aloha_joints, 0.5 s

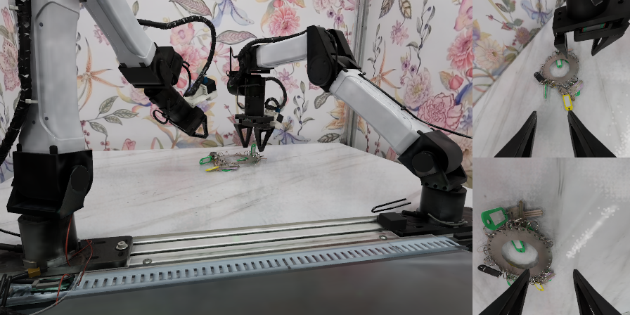R joints 26 145 140 -83 -1 86, 440 -84 63, 2 2 -100, -87 -50 -3, 62. L joints -25 96 56 2 13 30, 400 78 116, 60 -52 -61, -77 -56 -29, 45. Camera -406 131 230, 96 -19 -23, -19 -98 0
[-0.443, 1.672, 0.970, 0.030, 0.223, 0.532, 0.49, 0.452, 2.523, 2.444, -1.455, -0.012, 1.493, 0.67]

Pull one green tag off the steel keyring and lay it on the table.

[-0.445, 1.676, 0.982, 0.018, 0.237, 0.537, 0.47, 0.451, 2.525, 2.430, -1.473, -0.009, 1.502, 0.66]
